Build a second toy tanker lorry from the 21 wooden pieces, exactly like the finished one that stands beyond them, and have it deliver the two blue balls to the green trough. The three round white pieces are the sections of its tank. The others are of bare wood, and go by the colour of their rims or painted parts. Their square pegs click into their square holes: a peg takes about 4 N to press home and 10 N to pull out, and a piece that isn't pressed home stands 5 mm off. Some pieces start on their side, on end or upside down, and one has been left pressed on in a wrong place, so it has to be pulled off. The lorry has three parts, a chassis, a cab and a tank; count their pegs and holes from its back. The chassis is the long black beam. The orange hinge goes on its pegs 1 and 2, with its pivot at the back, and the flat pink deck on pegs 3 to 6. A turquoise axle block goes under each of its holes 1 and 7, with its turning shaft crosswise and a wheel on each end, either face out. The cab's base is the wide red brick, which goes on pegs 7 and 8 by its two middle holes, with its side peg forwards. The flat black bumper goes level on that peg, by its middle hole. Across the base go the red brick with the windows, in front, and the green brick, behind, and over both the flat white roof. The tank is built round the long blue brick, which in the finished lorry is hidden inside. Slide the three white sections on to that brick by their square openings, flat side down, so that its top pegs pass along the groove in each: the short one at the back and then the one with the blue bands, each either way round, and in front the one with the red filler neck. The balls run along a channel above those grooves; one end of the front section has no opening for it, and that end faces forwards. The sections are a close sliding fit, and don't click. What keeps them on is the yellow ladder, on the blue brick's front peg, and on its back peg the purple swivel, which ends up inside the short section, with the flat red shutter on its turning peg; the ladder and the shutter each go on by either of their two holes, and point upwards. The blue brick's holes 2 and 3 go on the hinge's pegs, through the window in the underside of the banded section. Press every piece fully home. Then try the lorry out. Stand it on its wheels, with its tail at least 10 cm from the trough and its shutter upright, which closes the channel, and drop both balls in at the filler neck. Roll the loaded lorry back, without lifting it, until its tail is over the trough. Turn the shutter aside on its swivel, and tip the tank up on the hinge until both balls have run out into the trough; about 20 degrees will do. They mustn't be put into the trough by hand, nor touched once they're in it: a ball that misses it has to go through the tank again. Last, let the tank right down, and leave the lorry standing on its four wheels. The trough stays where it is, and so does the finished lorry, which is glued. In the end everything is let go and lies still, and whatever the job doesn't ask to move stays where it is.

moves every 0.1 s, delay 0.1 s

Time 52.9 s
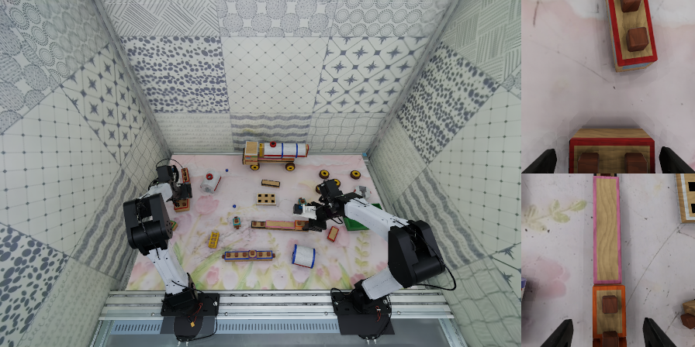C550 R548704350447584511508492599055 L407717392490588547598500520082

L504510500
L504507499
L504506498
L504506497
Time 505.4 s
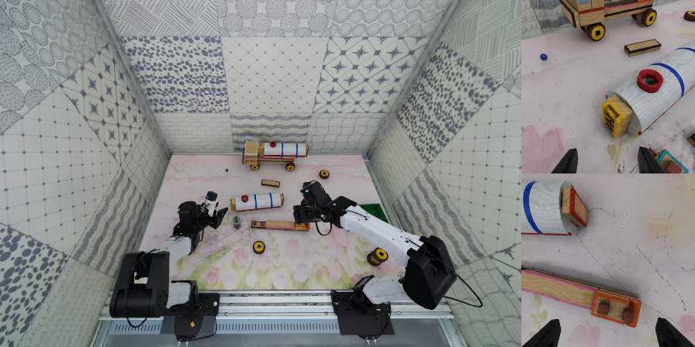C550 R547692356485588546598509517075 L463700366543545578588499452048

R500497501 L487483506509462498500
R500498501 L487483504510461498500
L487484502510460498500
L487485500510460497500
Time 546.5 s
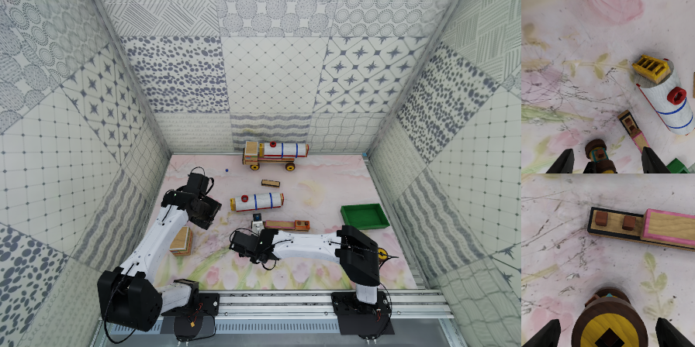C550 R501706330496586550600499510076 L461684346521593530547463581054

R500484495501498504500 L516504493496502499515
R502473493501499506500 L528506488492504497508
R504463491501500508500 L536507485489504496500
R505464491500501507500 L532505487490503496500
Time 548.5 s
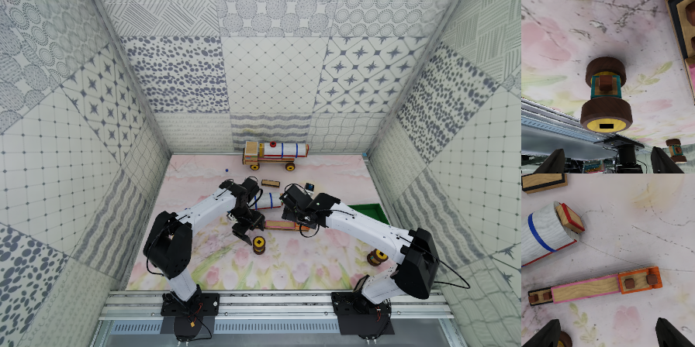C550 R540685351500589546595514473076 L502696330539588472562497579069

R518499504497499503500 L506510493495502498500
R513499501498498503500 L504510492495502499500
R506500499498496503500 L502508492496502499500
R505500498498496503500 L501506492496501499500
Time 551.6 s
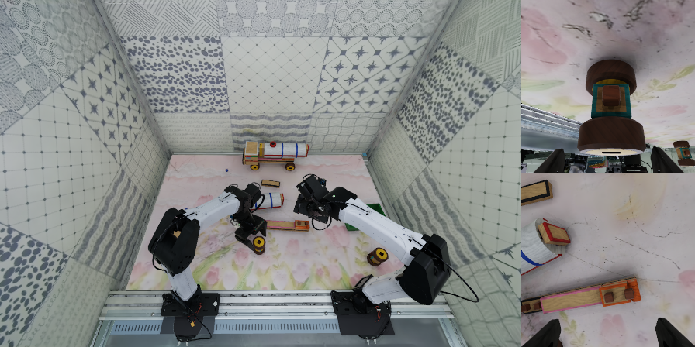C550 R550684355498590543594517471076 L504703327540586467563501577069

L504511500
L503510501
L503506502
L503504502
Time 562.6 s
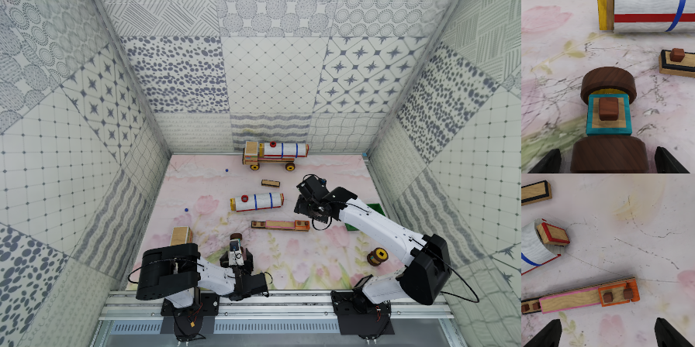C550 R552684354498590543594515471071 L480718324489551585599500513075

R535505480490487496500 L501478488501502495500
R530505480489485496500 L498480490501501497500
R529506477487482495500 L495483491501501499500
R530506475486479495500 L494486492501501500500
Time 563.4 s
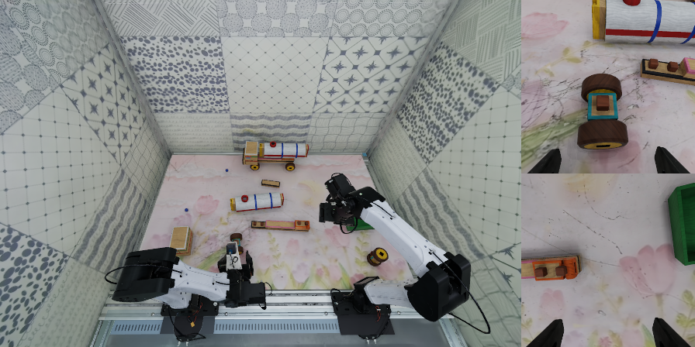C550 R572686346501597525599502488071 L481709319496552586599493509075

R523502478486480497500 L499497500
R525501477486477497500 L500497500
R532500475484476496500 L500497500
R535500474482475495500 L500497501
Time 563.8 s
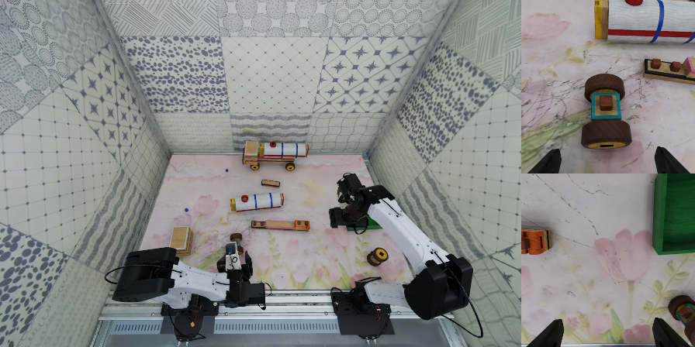C550 R584687340504599511600495505071 L481709319495552586599494509075

R532500474481474495500 L501497501
R532500476481473495500 L500498501
R533501477481473494500
R534501478481473494500
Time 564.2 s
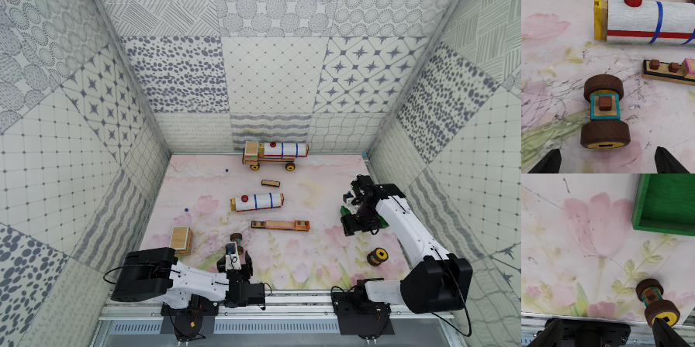C550 R594688333509600498597492523071 L481709319496551586599493509075

R534502478481474494500
R534503478480474494500
R532506478479474494500
R530509477478475494500
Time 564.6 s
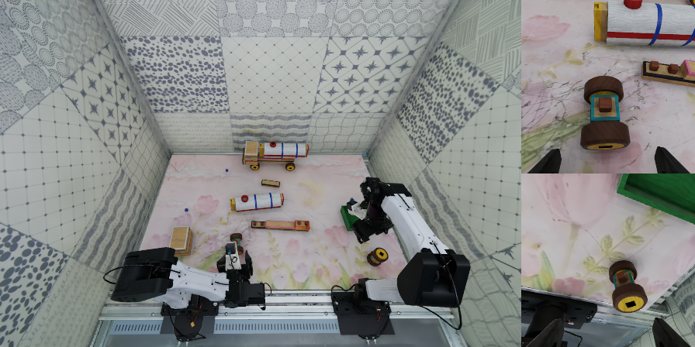C550 R606689328520597485588489547071 L481709319496551586599493509075

R521508481482481496500
R518509483483483496500
R516509485485484497500
R515511485485485497500
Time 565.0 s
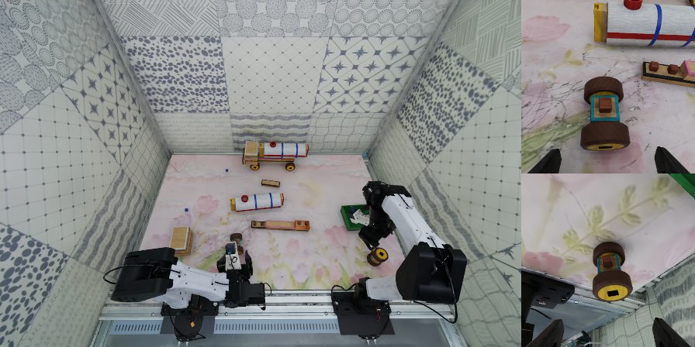C550 R612692324529593476578492562071 L481709319496551586599493509075

R513509489488488498500
R509509493490490499500
R507509494492493500500
R505511494492494500500
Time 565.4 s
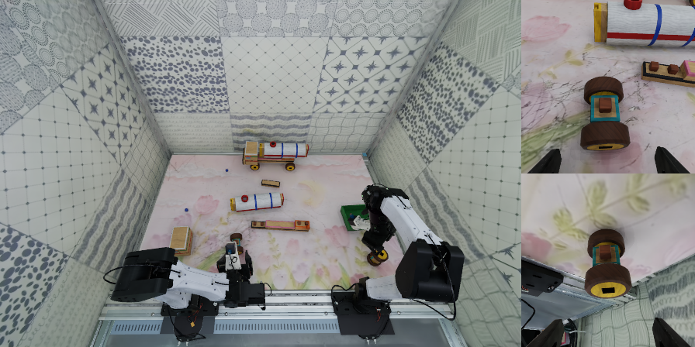C550 R615694322535590473571494570071 L481709319496551586599493509075

R505511493492495500500
R505511494493495500500
R504510494493495500500
R503507495494496501500
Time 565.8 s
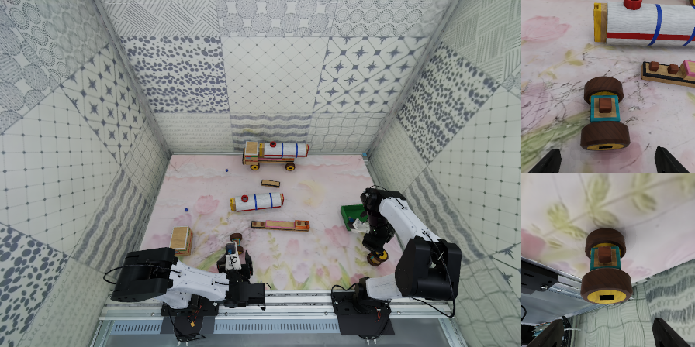C550 R616697321537588471569495572071 L481709319496551586599493509075

R502505496494497501500
R501503496495498501500
R500503495495499501500
R500502494495499502500
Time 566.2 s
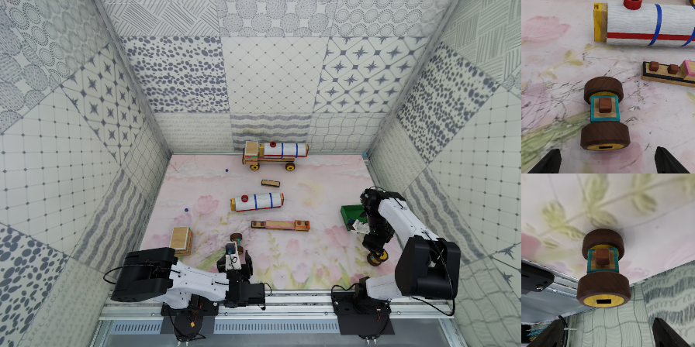C550 R617698321538588471568495574071 L481709319496551586599493509075

R500502494495499502500
R500502494495499502500
R499501495496499501500
R499500496497500501500
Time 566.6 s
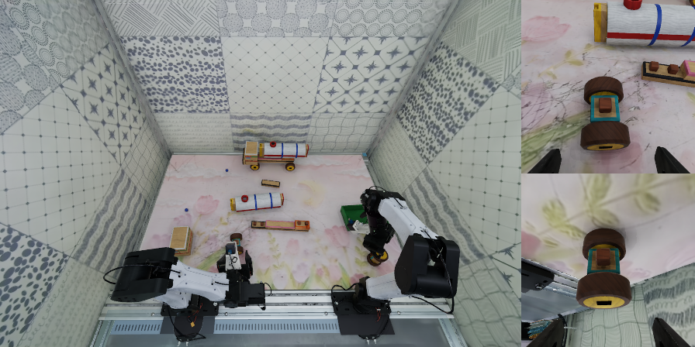C550 R617698321538587469567497574071 L481709319496551586599493509075

R499499496
R499499497
R499500498
hold
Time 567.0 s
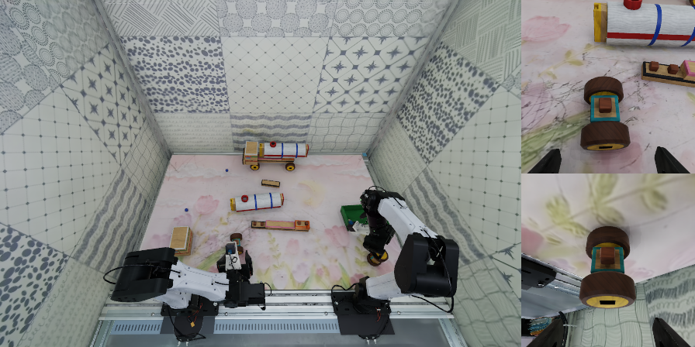C550 R617698320537587468567499574071 L481709319496551586599493509075

hold
hold
R501507499
R503513498
R505519498
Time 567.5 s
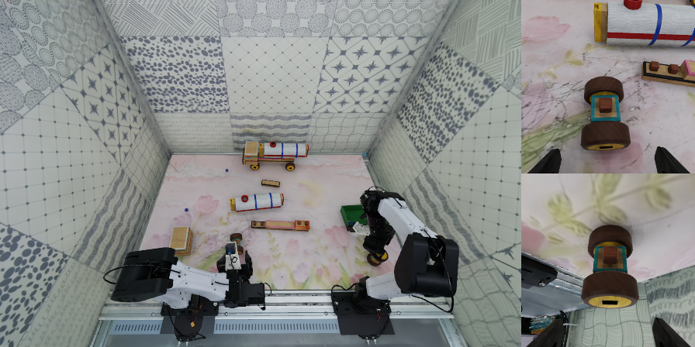C550 R617699318537587466567500574071 L481709319495551586599493509075

R505519503503499499500
R505517506504498499500
R505514508505498499500
R505512508504499499500
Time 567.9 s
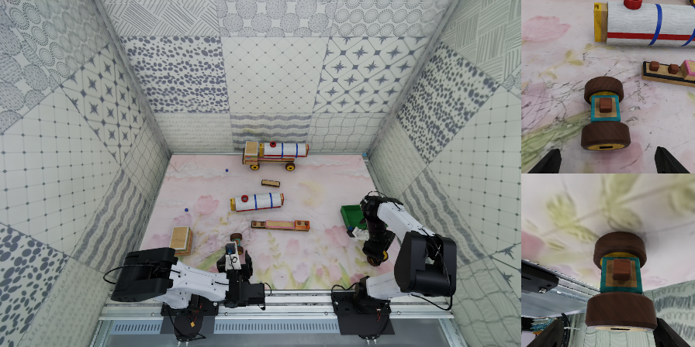C550 R618705316536586465567502574071 L481709319495551586599493509075

R505511508504499498500
R504510507504499498500
R505510506504499498500
R505509506503499498500
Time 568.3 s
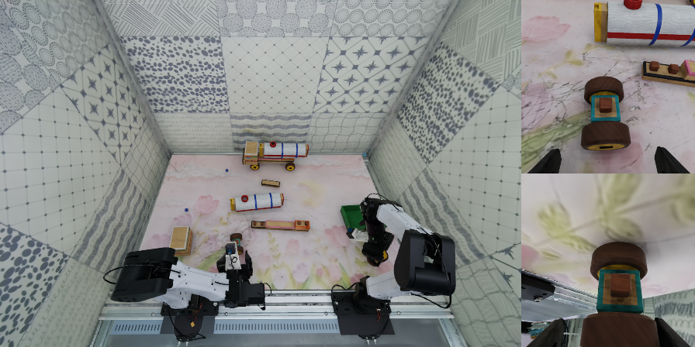C550 R618708316536587465567502574071 L481709319495551586599493509075

R505506507503499498500
R504504507503499498500
R504502507503499498500
R504501506503499498500
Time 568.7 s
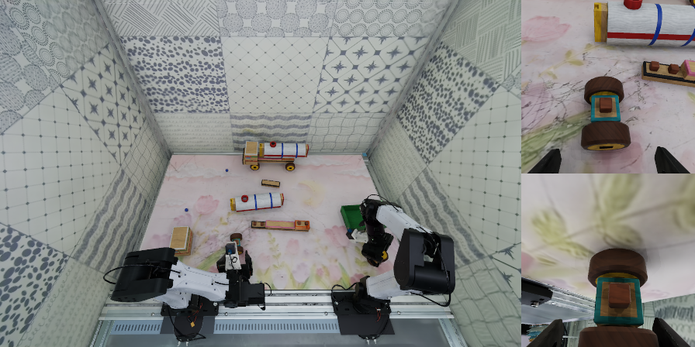C550 R618709316536587466567502574071 L481709319495551586599493509075

R504501506503499498500
R504501505503499498500
R503501505
R502500503
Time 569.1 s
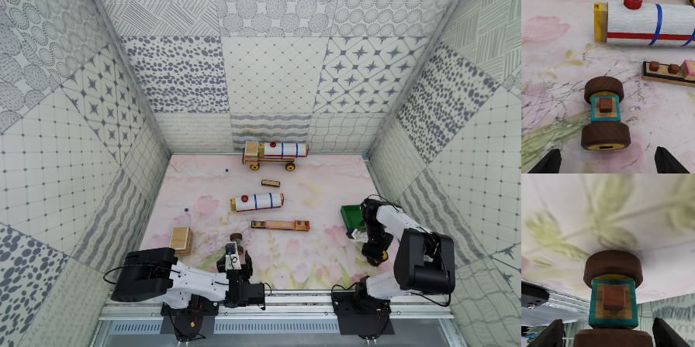C550 R619709317537587467567500574071 L481709319495551586599493509075

R501499502
hold
hold
hold
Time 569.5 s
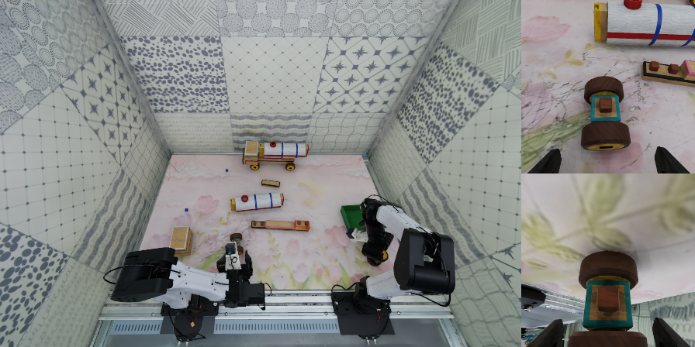C550 R619709317538587468566499575071 L481709319495551586599493509075

R500499500500500500460
R500499500500500500460
R500499500500500500460
R500499500500500500460
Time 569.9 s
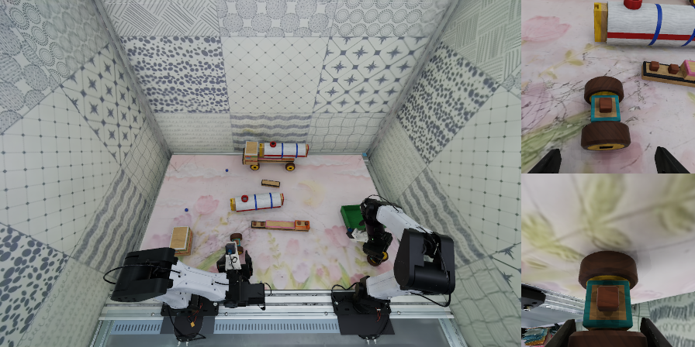C550 R619709317538587468566499575051 L481709319495551586599493509075

R500499500500500500460
R500499500500500500460
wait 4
R500491501505500499490
R500482501509500498490
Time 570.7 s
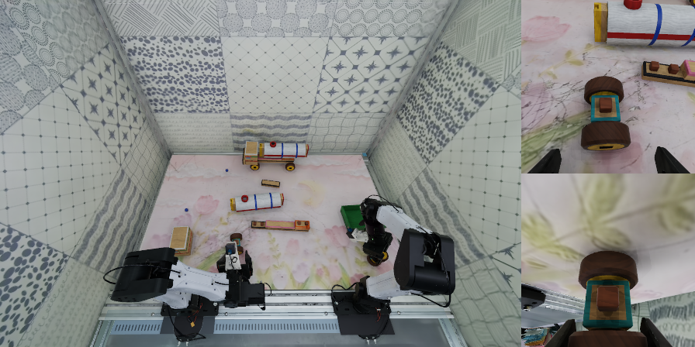C550 R619709318538587468566498575051 L481709319495551586599493509075

R494467501514503502490
R488458500516505506490
R477459502517507511490
R468465504518508514490
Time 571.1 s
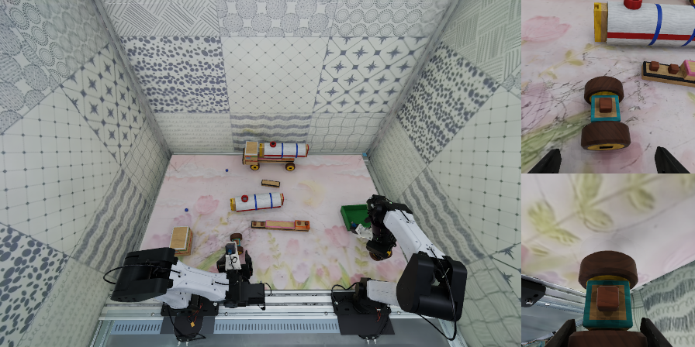C550 R618697319536592486568484571051 L481709319495551586599493509075

R459476504517508516490
R453482506518509517490
R450486509520510517490
R449488511522512517490
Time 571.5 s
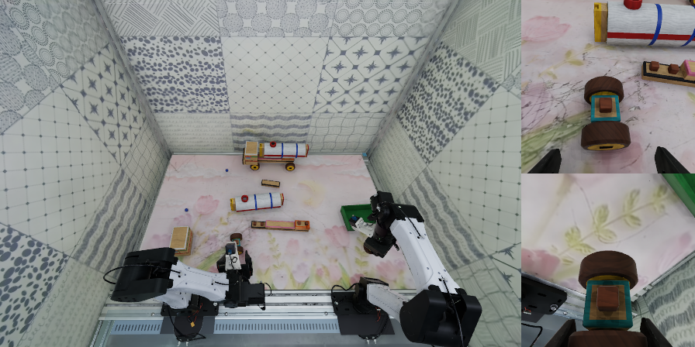C550 R607689319525597502573480565051 L481709319495551586599493509075

R449491513523513518490
R448494514522514518490
R448499515522515518490
R448503517522515518490
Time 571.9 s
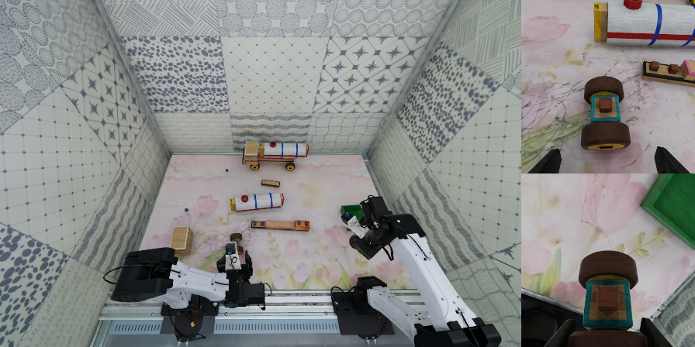C550 R592686320512597521579477557051 L481709319495551586599493509075

R448505520523516519490
R448504522524517520490
R463501522519516516490
R464501524521517516490
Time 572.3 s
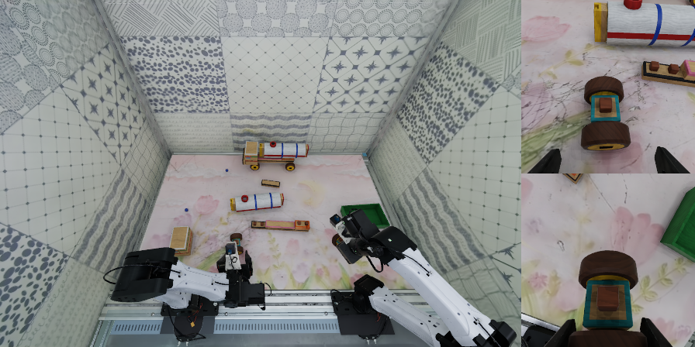C550 R579689320501593536584480551051 L481709319495551586599493509075

R461502525523517517490
R466501521519513514490
R463501523521514516490
R460501526524516518490
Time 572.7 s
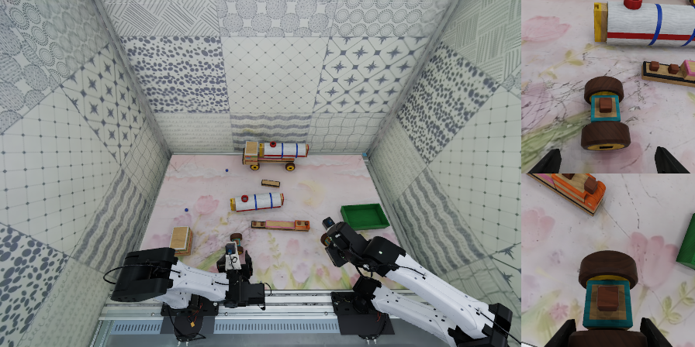C550 R571692322496587548589481542051 L481709319495551586599493509075

R464502521520512515490
R463503521521513518490
R461504524524515520490
R465503519520512518490
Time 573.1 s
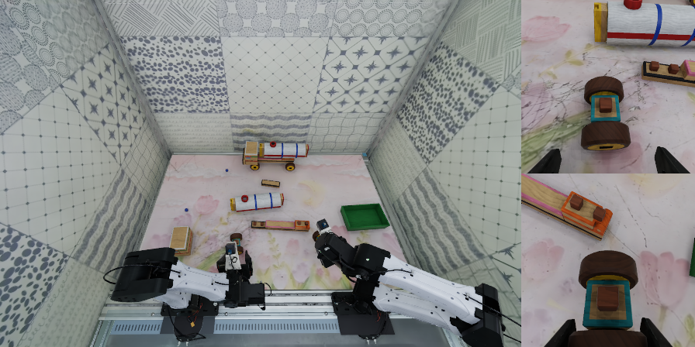C550 R562697325493577563593482532051 L481709319495551586599493509075

R464506519521512519490
R464506520523513521490
R466506517521511520490
R470505515520510520490
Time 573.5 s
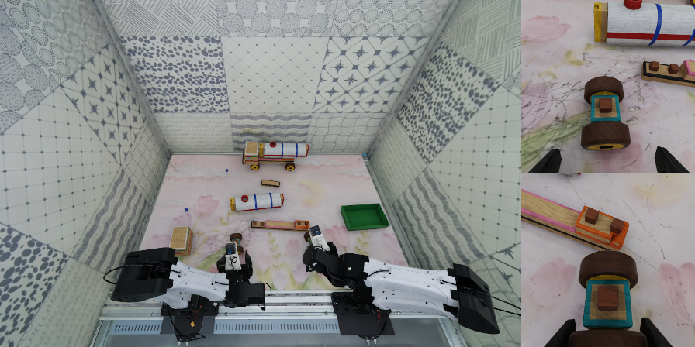C550 R555705326493569572595483525051 L481709319495551586599493509075

R475503515518510521490
R478502513517509520490
R480501512515508519490
R481498511513506517490
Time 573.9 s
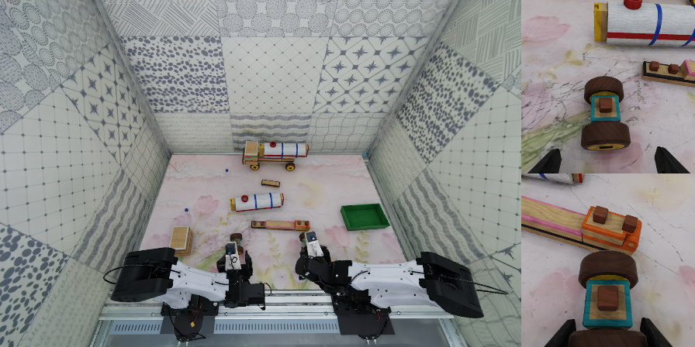C550 R552711328493560580597487518051 L481709319495551586599493509075

R483496509511505515490
R486496507509504514490
R488497505507503512490
R490499504506503510490
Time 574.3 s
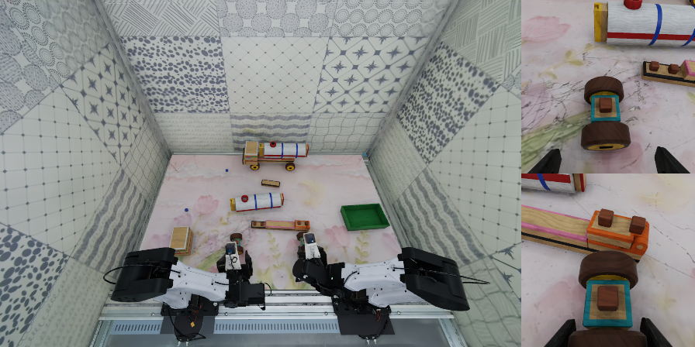C550 R550714329491555583598492516051 L481709319495551586599493509075

R491500504505503509490
R491499503505502509490
R493497503505502509490
R493495503504502508490
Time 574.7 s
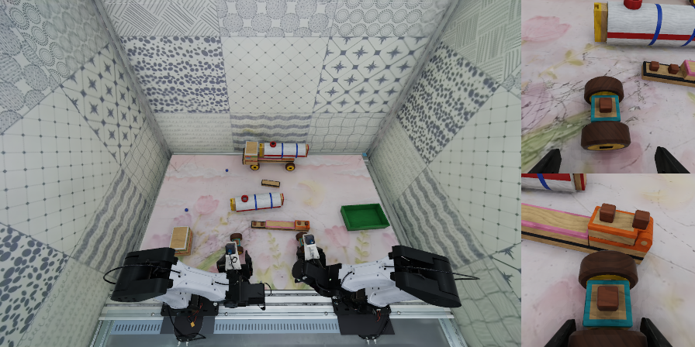C550 R549716329491553584599493515051 L481709319495551586599493509075

R493495502504502507490
R493495502504502506490
R493495502504502506490
R494494503503502506490
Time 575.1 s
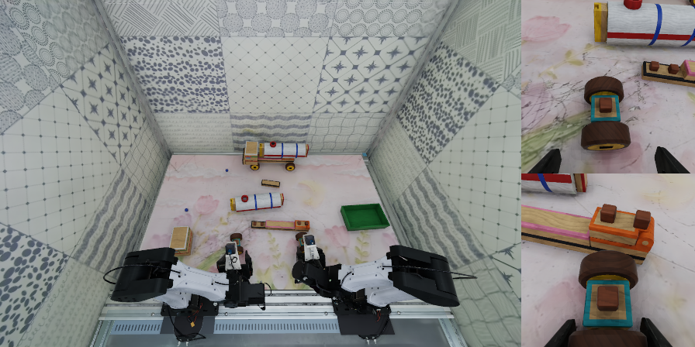C550 R549716329490552585599495515051 L481709319495551586599493509075

R496494503502502505490
R497496502502501504490
R498497501
hold
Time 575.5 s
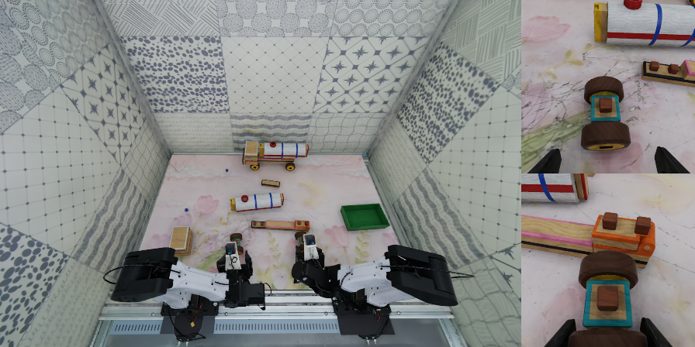C550 R547714330489550586599499513051 L481709319495551586599493509075

hold
R501501499
R501502499
R501502499
hold
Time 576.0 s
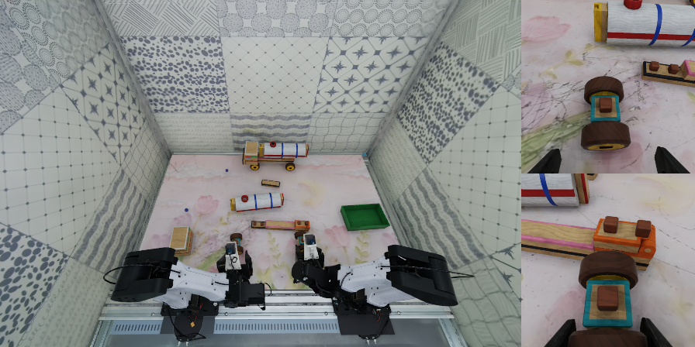C550 R547714330489549586599500513051 L481709319495551586599493509075

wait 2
R500503500
R500504500
R500506500
R500506500
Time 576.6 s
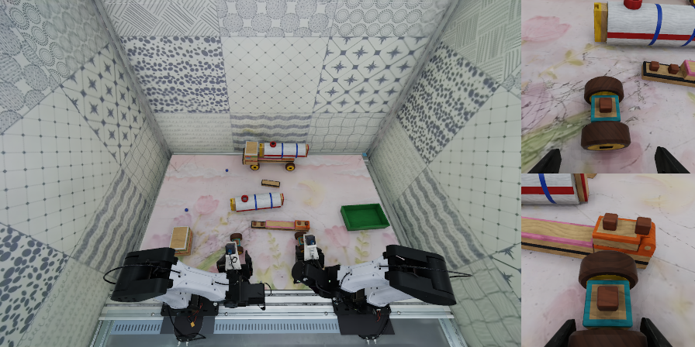C550 R547715330489549586599499513051 L481709319495551586599493509075

R499504500
R499502501
hold
hold
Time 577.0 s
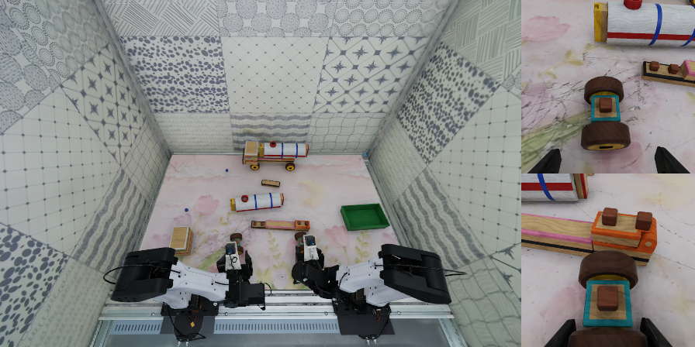C550 R547716330489549586599500513051 L481709319495551586599493509075

hold
R500501500499500499526
R500501500499500499526
R500501500499500499523
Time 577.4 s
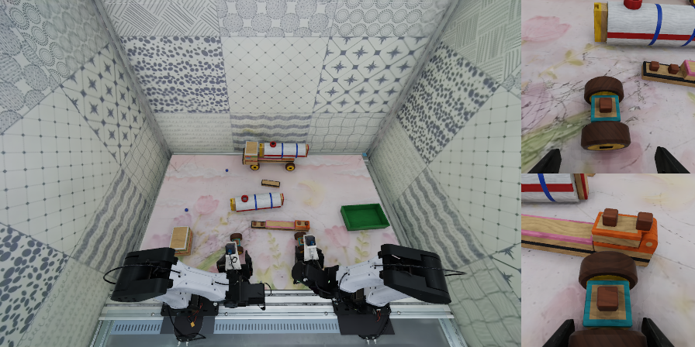C550 R547716330489549587599500513064 L481709319495551586599493509075

hold
hold
hold
hold
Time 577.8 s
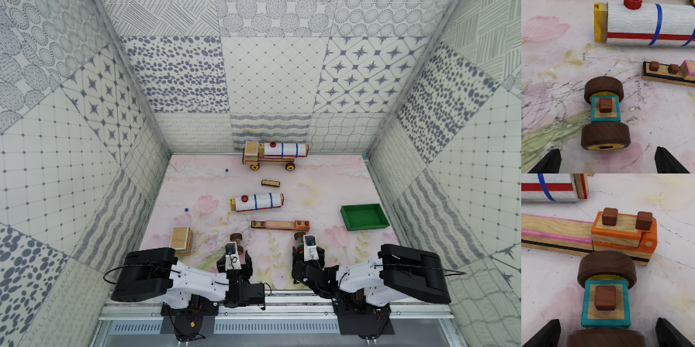C550 R548716330489549586599500513076 L481709319495551586599493509075

hold
R498500500
R498500500
hold
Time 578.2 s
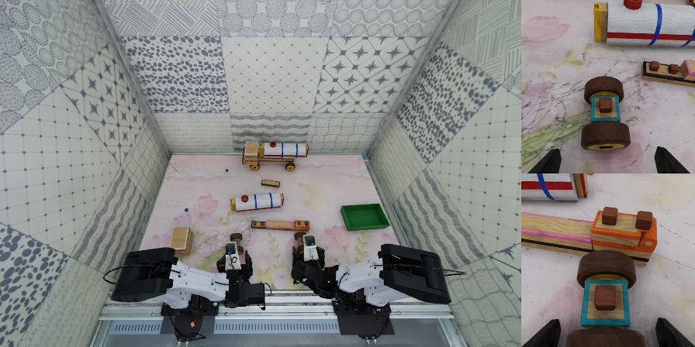C550 R547716330489549586599499513076 L481709319495551586599493509075

hold
hold
R500492495500499502500 L505491504499502501474
R500484490500498503500 L510483507498504502474
R501472485501498506500 L517469512497509503486
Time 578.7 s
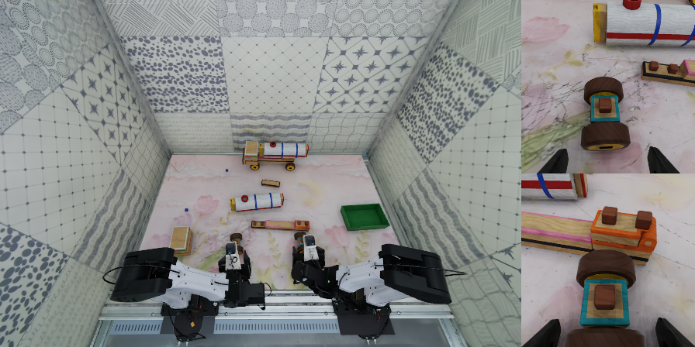C550 R547715329489550586599499513076 L481708320496551586599494508057

R503466481502498507500 L524458515495512505500
R511465482498503503500 L528454517494517507500
R519467484494509498500 L530454517493520511500
R529471493489515495500 L529461515493522513500
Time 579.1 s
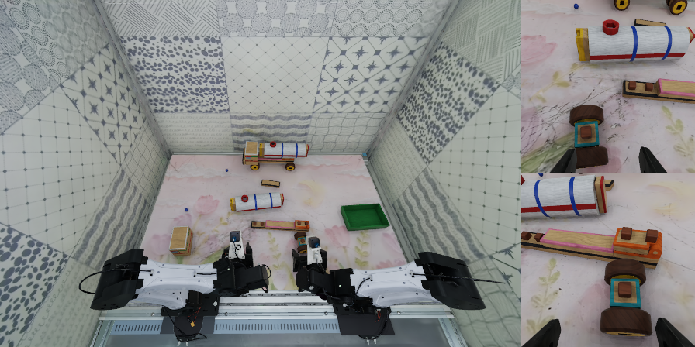C550 R544703323479549585598511518076 L486695325502554584600495501050

R538478499485519492500 L530464514492523513500
R546485504482519493500 L529468513492524512500
R547488507480519495500 L528469512492524511500
R546489508480518498500 L528473511492524511500
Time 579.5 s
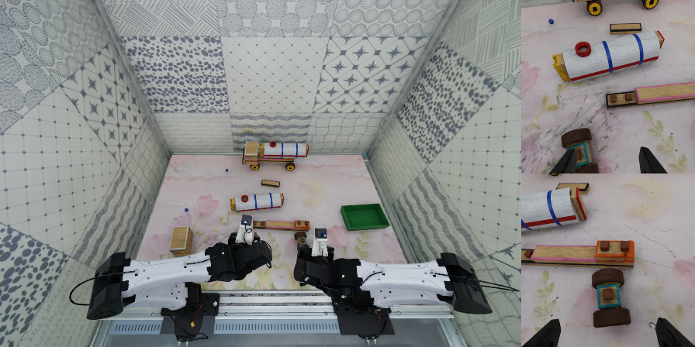C550 R553693326496562579599511496076 L494682331512562578598506481050

R542489508480516501500 L529477511492524510500
R539490509480514504500 L528481510492524510500
R537489510480512506500 L527483510492524509500
R534488511482510508500 L527484509492524508500
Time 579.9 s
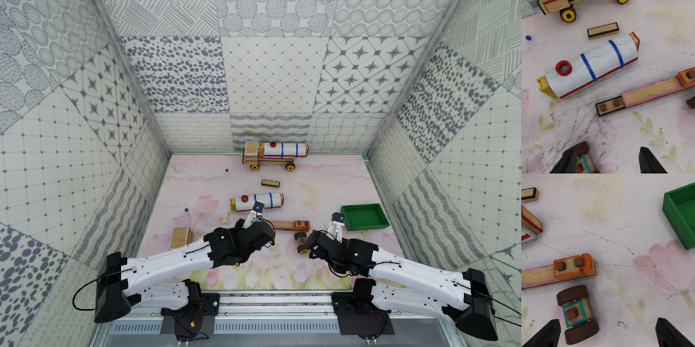C550 R567687332510575566595514471076 L500676335519569569591513462050

R531488512484509510500 L527485509492523508500
R519493505488503508500 L522490505494518505500
R517492507490502509500 L521492504495518504500
R518489510491502511500 L520493505494518504500
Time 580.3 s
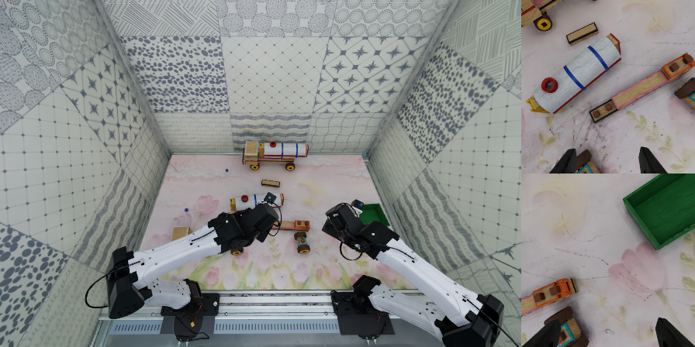C550 R576684337510584554588517456076 L505674338524576560582517446050

R519488512493504510500 L519491507495515503500
R518486513495503511500 L521491508496515502500
R518486513496502512500 L521493506495516503500
R518485513497503511500 L519493507496515502500
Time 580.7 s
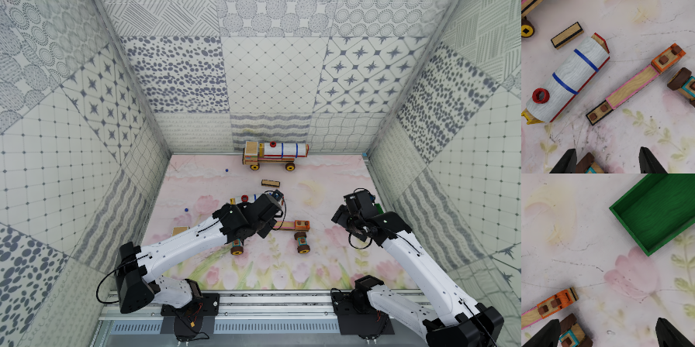C550 R585680342508587548581522446076 L508673340526581553575518436050

R515485512498501510500 L521494509495517503500
R510486510499499509500 L522497509494519504500
R505491506499497506500 L524499510493520505500
R500494502500497504500 L524503510493521505500
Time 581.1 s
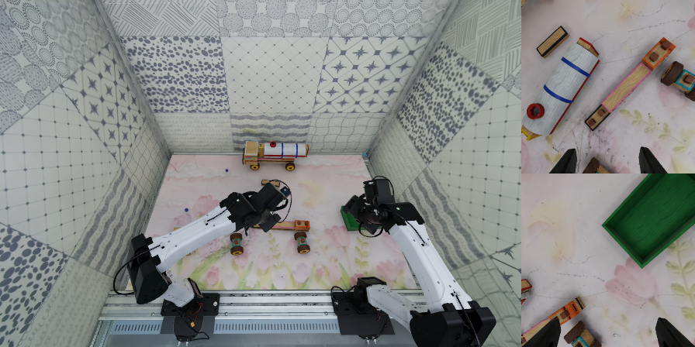C550 R593675347503589546574529439076 L513673344527586543562519424050

R495497499500495502500 L523507508492522505500
R496498499501496502500 L522509508492522505500
R497497500501497501500 L522512507492522505500
R498497500 L522515507492522504500
